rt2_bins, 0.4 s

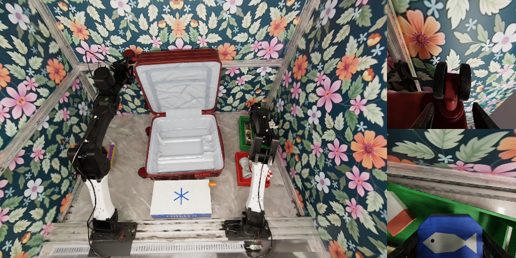R 495 -497 55, 2 -48 -88, -99 -12 4, 72. L 619 230 489, 95 -25 18, -17 5 98, 48. Camera -135 -72 897, 64 0 -77, -2 -100 -2

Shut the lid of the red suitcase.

0 128 129 108 128 127 127 172 131 130 125 125 114 133 2
